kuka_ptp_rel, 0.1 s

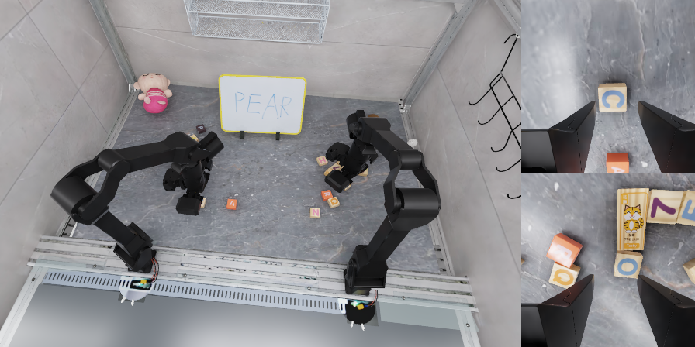R joints 5 100 70 -61 0 -43, 300 -282 57, -2 -1 -100, 74 -67 -1, 39. L joints -32 89 54 -58 0 -120, 203 178 41, -3 3 -100, 100 -4 -4, 39. Camera -184 -38 819, 53 3 -84, 9 -100 2

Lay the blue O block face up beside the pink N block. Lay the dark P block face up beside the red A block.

R: PTP_REL {A1 0.01, A2 0.50, A3 0.39, A4 0.00, A5 0.10, A6 -0.06}
L: PTP_REL {A1 1.90, A2 2.41, A3 3.52, A4 -1.03, A5 -1.38, A6 10.17}
L: GRIP(43.5)
